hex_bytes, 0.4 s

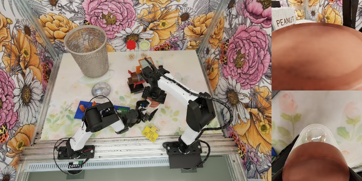R 106 811 412, 1 100 0, 94 -1 -34, 83. L 100 877 408, 74 14 66, 67 0 -74, 84. Camera 937, 0 86 51, 100 0 0

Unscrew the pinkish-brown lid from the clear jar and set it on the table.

7EF81B86A7E17F080525E8118088077FA80F7FC27B
